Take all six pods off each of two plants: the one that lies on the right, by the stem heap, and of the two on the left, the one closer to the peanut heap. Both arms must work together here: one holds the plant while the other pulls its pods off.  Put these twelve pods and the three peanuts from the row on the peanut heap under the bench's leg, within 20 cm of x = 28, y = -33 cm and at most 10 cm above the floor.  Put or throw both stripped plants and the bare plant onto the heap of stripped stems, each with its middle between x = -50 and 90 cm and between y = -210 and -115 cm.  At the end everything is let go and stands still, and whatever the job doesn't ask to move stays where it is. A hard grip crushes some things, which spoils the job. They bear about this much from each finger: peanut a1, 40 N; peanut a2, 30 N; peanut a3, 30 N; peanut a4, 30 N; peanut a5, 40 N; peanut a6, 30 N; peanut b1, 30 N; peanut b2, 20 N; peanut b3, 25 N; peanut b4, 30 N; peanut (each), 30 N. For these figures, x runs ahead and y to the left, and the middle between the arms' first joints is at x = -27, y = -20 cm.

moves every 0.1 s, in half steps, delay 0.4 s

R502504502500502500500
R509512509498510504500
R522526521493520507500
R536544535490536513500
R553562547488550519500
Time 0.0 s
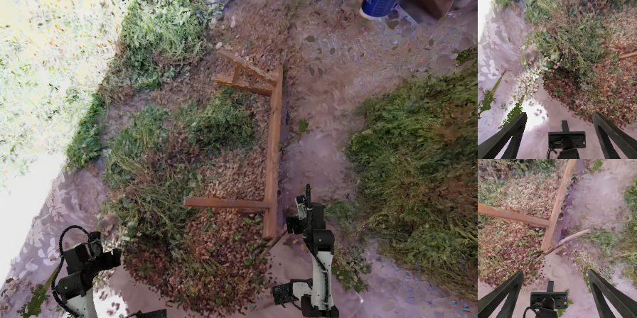C563 R562771320489586550598501520094 L366775287493588547599499516094

R564578552487562523500
R576588554487572527500
R587600551486582529500
R597612544486592531500
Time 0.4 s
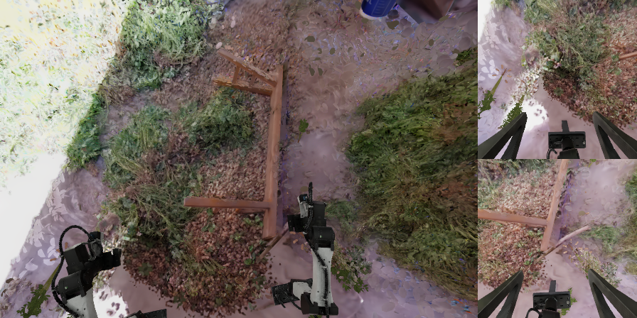C563 R565775323491588546599505510094 L366775287493588547599499516094

R605622533486598533500
R610630519488606533500
R610638503488610533500
R606642487488612533500
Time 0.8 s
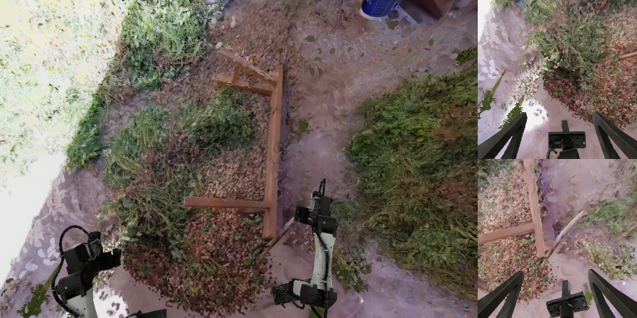C563 R578791329496592538595515473094 L366775287493588547599499516094

R600644472490614531500
R592642457490616529500
R579638445490614529500
R566632436491612527500
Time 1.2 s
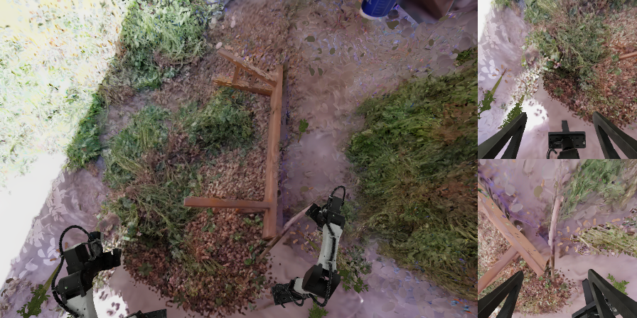C563 R596814329500596528565521427094 L366775287493588547599499516094

R551624430491608525500
R535614426491602525500
R525602426491594523500
R514588431491586521500
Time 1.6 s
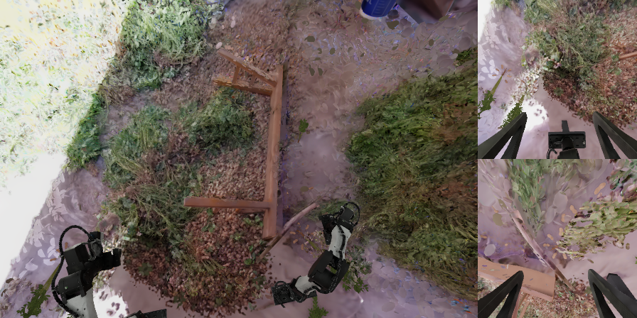C563 R610835321500598519518519404094 L366775287493588547599499516094

R504576438492576519500
R494562447492564517500
R491548459494552513500
R487532472497536512500
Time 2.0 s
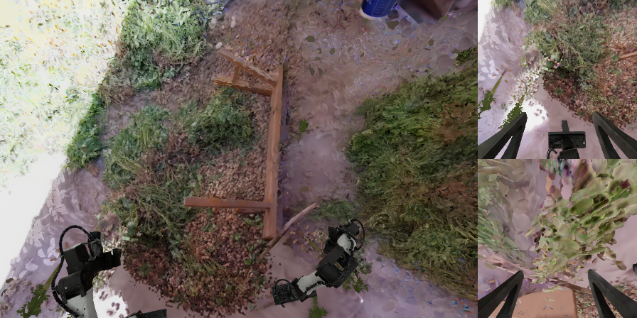C563 R619856306497599512461510408094 L366775287493588547599499516094

R486518484497522510500
R487512490497514510500
R483510490497510510500
R481510490497508512500
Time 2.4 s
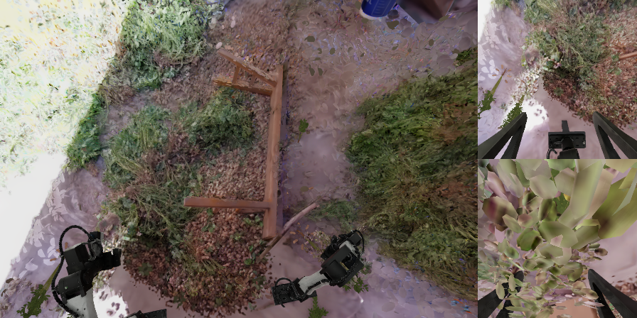C563 R620864298495599510436505424094 L366775287493588547599499516094

R481510488497506512500
R481510488497506512500
R481508488497504510500
R485504490497502508500
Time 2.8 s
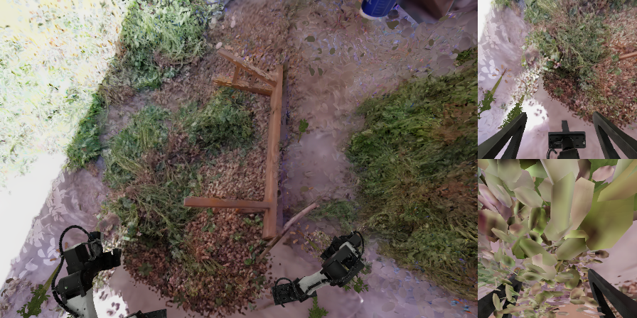C563 R621865298496599511432506427094 L366775287493588547599499516094

R485502492497502506500
R489502493497500506500
R491500493
R495500495
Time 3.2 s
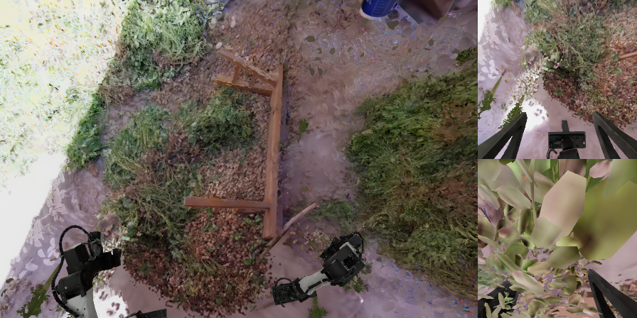C563 R620866297494599511430504429094 L366775287493588547599499516094

hold
hold
hold
hold
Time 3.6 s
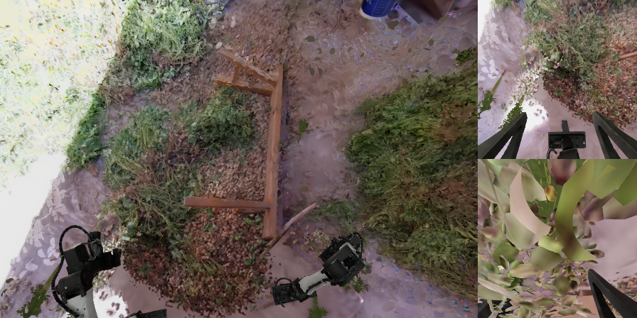C563 R619866297492599510429502429094 L366775287493588547599499516094

hold
R502506502500500498491
R502512500500500498491
R502516502500500498495
R504518502
R507520505
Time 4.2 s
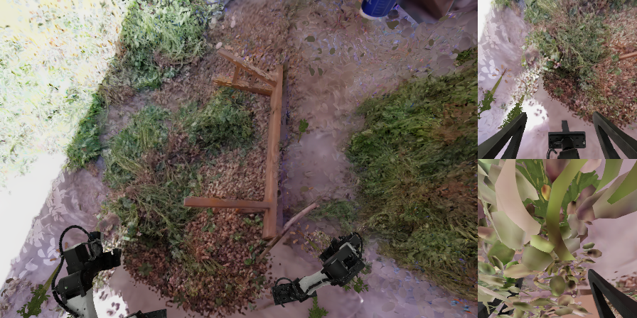C563 R618866296491599510429501429092 L366775287493588547599499516094

R509520507503500494500
R511520507503500494500
R511520507503500492500
R511520507505500493500
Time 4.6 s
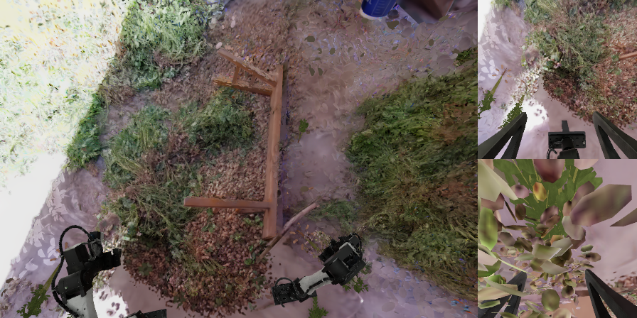C563 R617869295489599508429498429085 L366775287493588547599499516094

R511522507505500493500
R513522508503500492500
R513516508503500492500
R513514508505500493500
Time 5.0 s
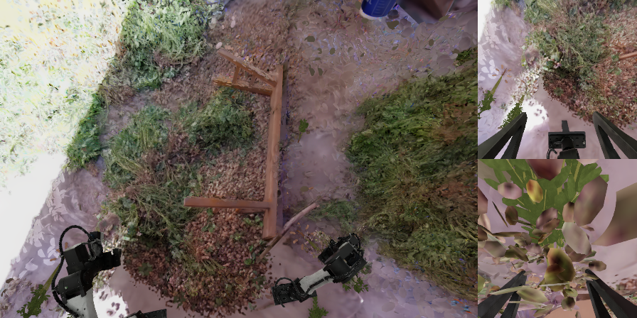C563 R617871295489599508429498429085 L366775287493588547599499516094

R513516508505500493500
R511520507503500492500
R509522507503500494500
R511520507503500494500
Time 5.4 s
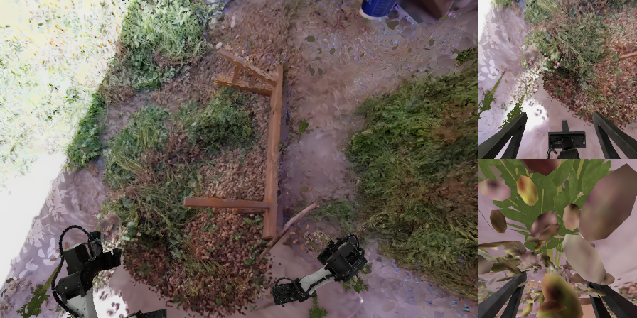C563 R617874295489599508429498429085 L366775287493588547599499516094

R511520507503500492500
R513518508505500493500
R513518508505500493500
R513518508503500492500
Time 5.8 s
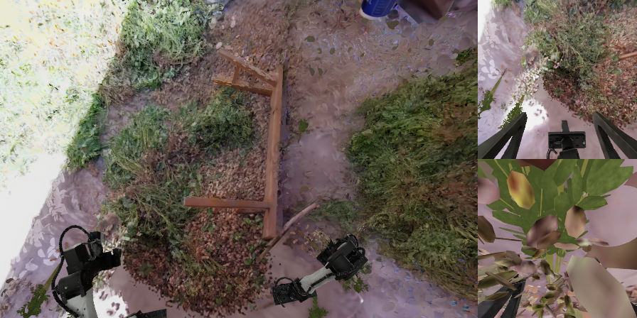C563 R617877295489599508429498429085 L366775287493588547599499516094

R511520507503500492500
R511514507503500492500
R511514507503500492500
R511514507503500492500
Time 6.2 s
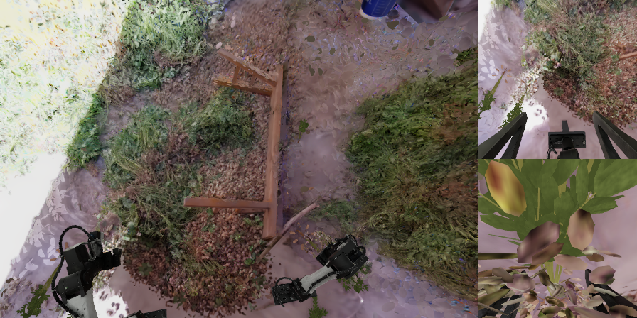C563 R617880295489599508429498429085 L366775287493588547599499516094

R511518507503500494500
R511520507503500494500
R511520507503500494500
R515518510505500493500
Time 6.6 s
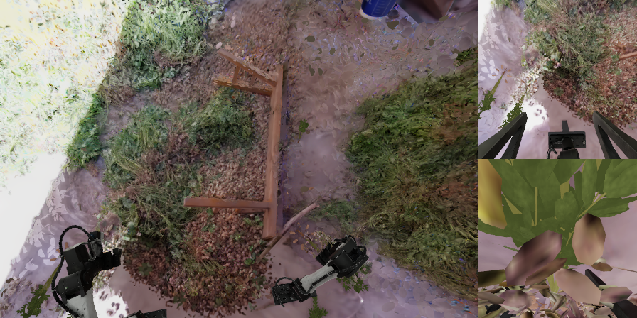C563 R617882295489599508429499429085 L366775287493588547599499516094

R517518510505500491500
R500500500500500500500
hold
R500498500
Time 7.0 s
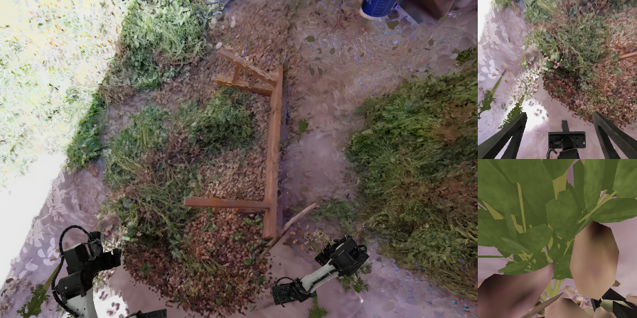C563 R616884295488599508429497429085 L366775287493588547599499516094

hold
R500496500
R500494500
R500492498
R500490498
R500490498
R500490498500500500460 L508504499500502500460
R500490498500500500460 L516508498498504502460
R502462500500500498460 L541518495498510504460
R502434500500500498460 L559522493497514506477
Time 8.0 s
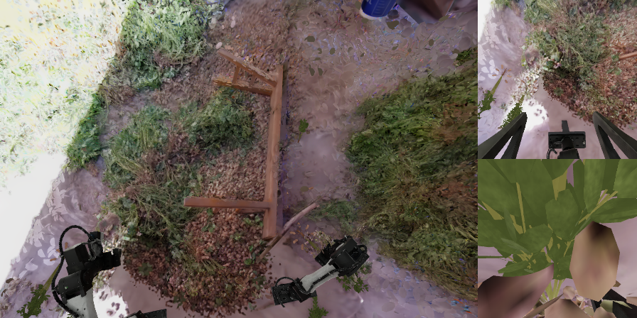C563 R616884295488599508429497429085 L366775287493588547599499516094

R494408499500496496464 L560520489501512506487
R492398501501494492470 L548510490505506509500
R484398498499490492470 L539506493507504509500
R484426496497492494470 L523500497507500507500
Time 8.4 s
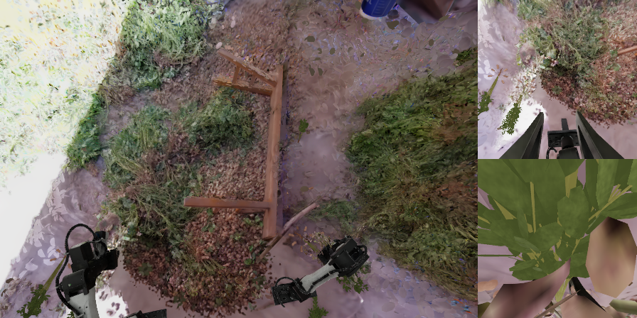C563 R616883294487599508429496430034 L371779287497590544599499510040

R474432495495488493490 L524502499505500507500
R469430492493486491490 L531506498505502507500
R467418490493484489490 L541510495505504509500
R465414492494480485490 L549514492503506508500
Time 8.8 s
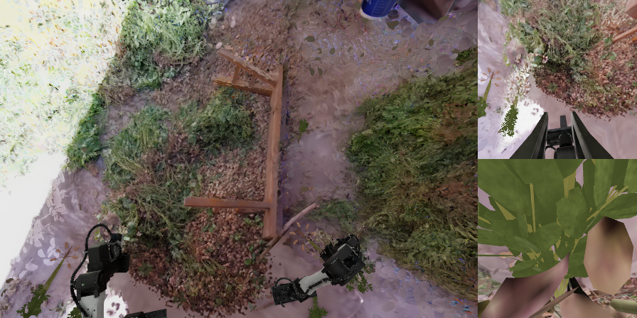C563 R615868295489599510429500429031 L381783285499591541600501500033

R457420487494476487490 L551516492505506509500
R462444483491480489490 L537510496505502507500
R454456480491476493490 L539512497505502507500
R446462481493474493490 L547514498505504507500
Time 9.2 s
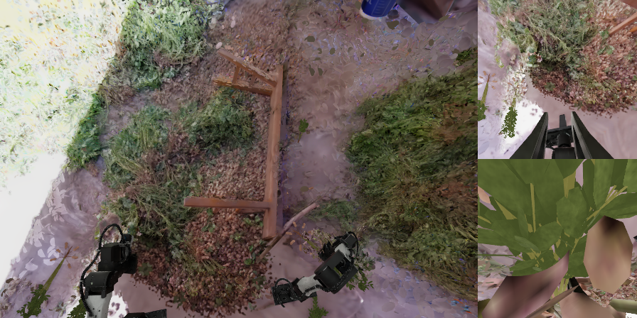C563 R609859295489599510433500426031 L387787284500592540600502495033

R433458484495468491490 L563522496503508506500
R431452486497466492490 L565526494503508508500
R433452486497466492490 L565526498503508508500
R433456484497468492490 L564532500503508508500
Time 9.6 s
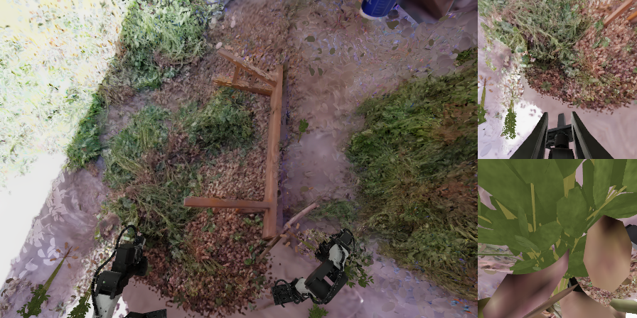C563 R601848294490599508442501418031 L397791283500593537599505486033

R429464483497468494490 L564536504501506508500
R428470483498470496490 L566538504499506508500
R427484485498472500490 L568536504499508508500
R427494489500476502490 L570536504501508508500
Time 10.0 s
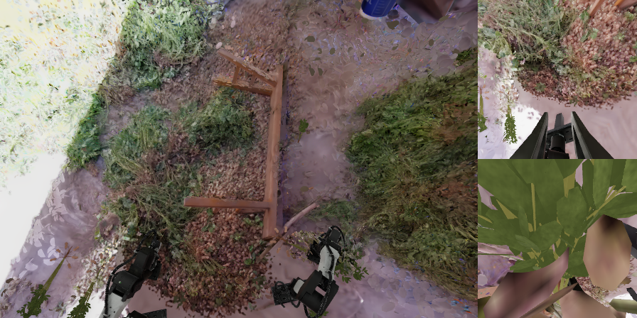C563 R590842293489599507455502411031 L409795280502593536597507475033

R422504493501476506490 L570536502501508508500
R420508498505476509490 L570538502501510508500
R417512502507478511490 L570538502501510508500
R418514508508478513490 L572536503501510508500
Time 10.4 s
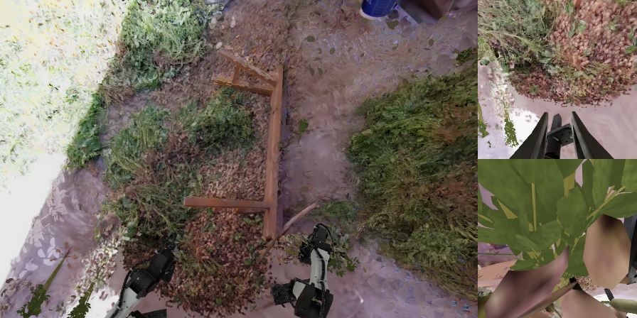C563 R575837291488599504477501403031 L423802278503595532593510464033

R421520517512482514490 L574534503501510506500
R422524525514484514490 L576530505501512506500
R426538525512488516490 L582522508503512504500
R430550526512492518490 L583520510504512502500
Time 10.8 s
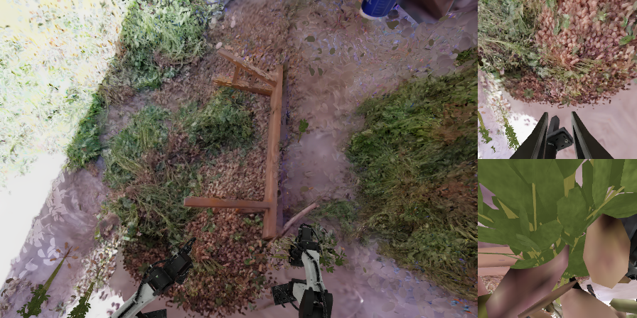C563 R561840287482598497494496400031 L435810276502596528588512455033

R434560526512496520490 L586522506504514502500
R436562530514498520490 L582526506502514504500
R433562536515498522490 L584526504502514504500
R431562540517498524490 L584528502500516504500
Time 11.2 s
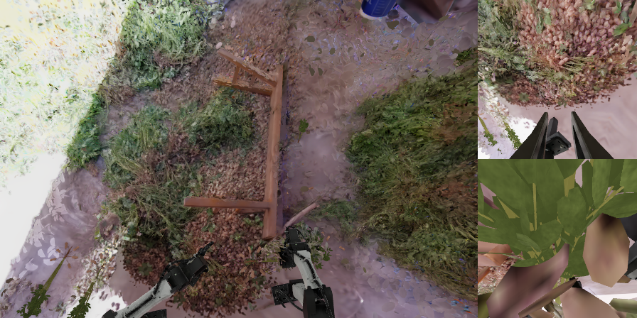C563 R549845286475597494507495400031 L447817274500597524583513446033

R437552541517498522490 L585528498500516504500
R443538541518498520490 L583530496498518504500
R458518543518500514490 L585532494498520504500
R469506539519502512490 L579532494495520505500
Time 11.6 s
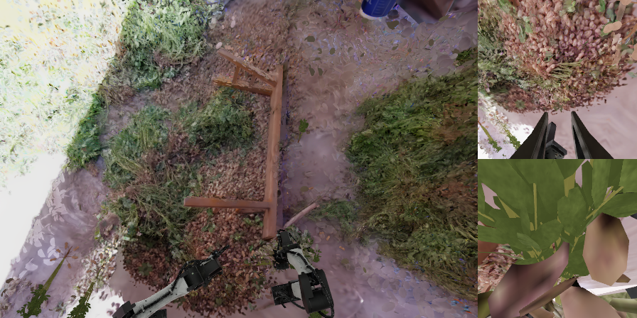C563 R541856283468594489512493401031 L459823273500597523577514438033

R480500532515504508490 L559522495496516503500
R485498522509502505490 L547520492495514505500
R486498518507502505490 L537516490495512505500
R486498516507500505490 L537516490495512505500
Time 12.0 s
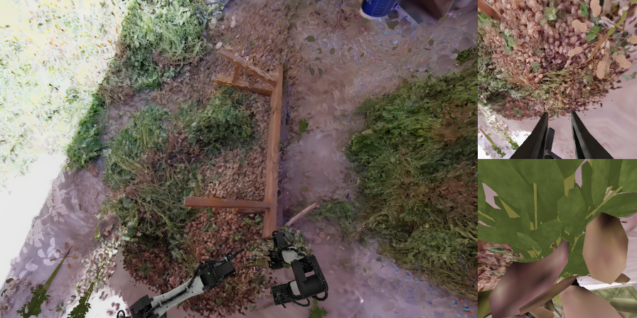C563 R536863285463592490514495401031 L471828272500598522572515432033

R488498515507500505490 L528518487493512507500
R493498511 L520518486493510509500
R497500506 L514514488493510509500
L510514487495510509500
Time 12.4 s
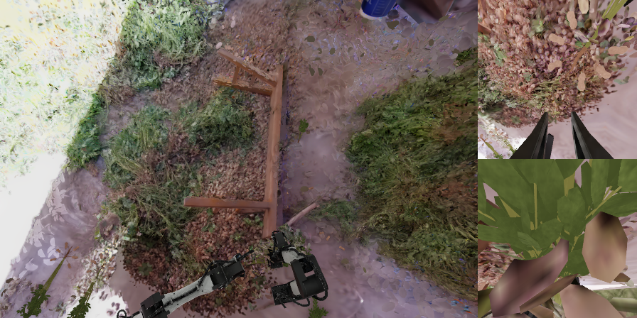C563 R535863286461592493513498401031 L480832273502598521568514428033

L508514485495510511500
L508514485493508511500
L508514487493508511500
L500512486495506511500
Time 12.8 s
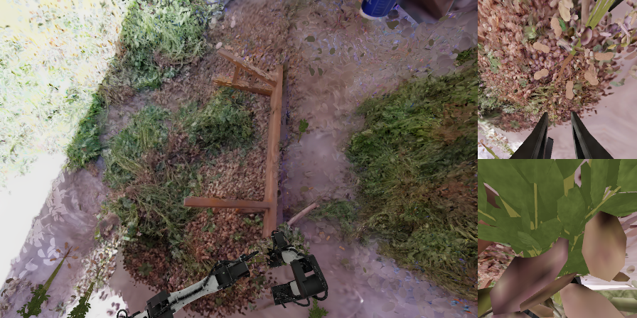C563 R533862288459591496513502401031 L486834272503598520565514425033

L494510487495506509500
L492508487495504509500
L492508487495504509500
L491508489495504509500
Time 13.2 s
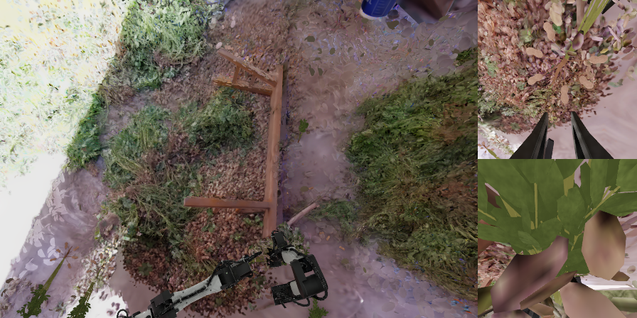C563 R533862289459591497513502401031 L489835272503598520563513424033

L491508489495504509500
L491506489495504507500
L493504491497502506500
L497502496
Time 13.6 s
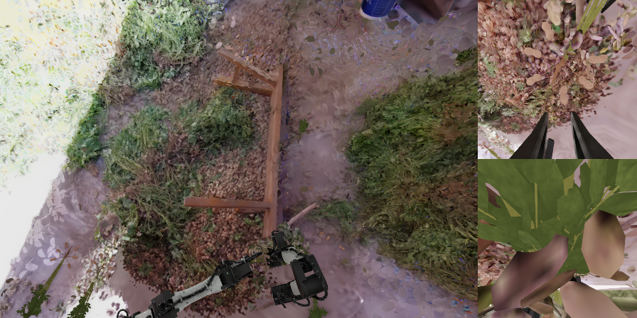C563 R533862289459591497513502401031 L489835272503598520563514423033

hold
hold
hold
hold
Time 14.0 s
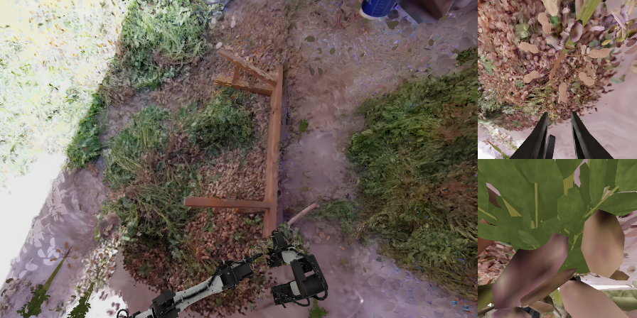C563 R533862289459591497513502401031 L488836270499598518561514422033

hold
L509508505500498500500
L517518508502496500500
L523540513502492500500
L523556513502490500500
L519542512504492498500
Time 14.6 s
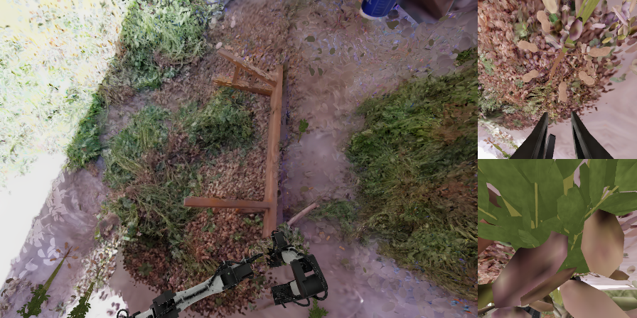C563 R533863288459591497513502401031 L488836270499598517561514422033

L518530514505492495495
L518520516507494491495
L516516516507494491500
L512522516507494493500
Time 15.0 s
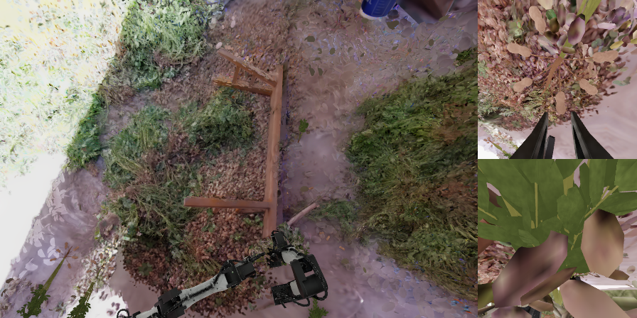C563 R533863288459591496513502401031 L489843271495599516561515422033

L505522513504494497500
L501524510504494498500
L499522510504494498500
L499518510504494498500
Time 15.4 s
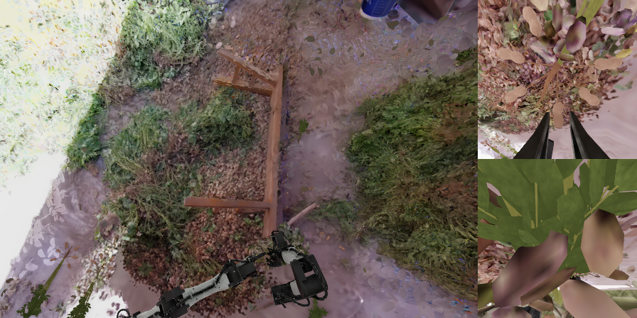C563 R533863288459591496513502401031 L491845272497599517561515422028

L497516508504494498495
L497514508504494498495
L497512508504494500494
L501504510504496498494
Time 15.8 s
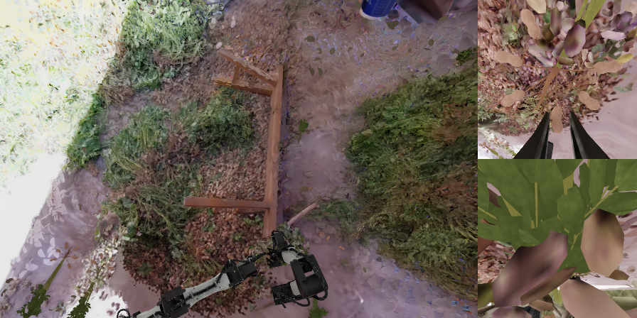C563 R533863288459591496513502401031 L492846272498599517561515422028

L501500510504496498494
L499500506502498500494
L500500502502500500494
L500500500500500500495
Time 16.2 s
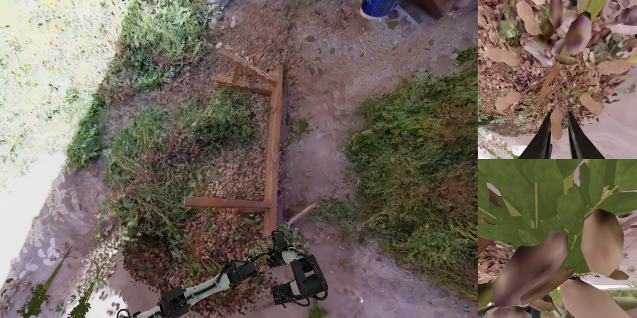C563 R533863288459591496513502401031 L491848272497599517562515423022

hold
hold
hold
hold
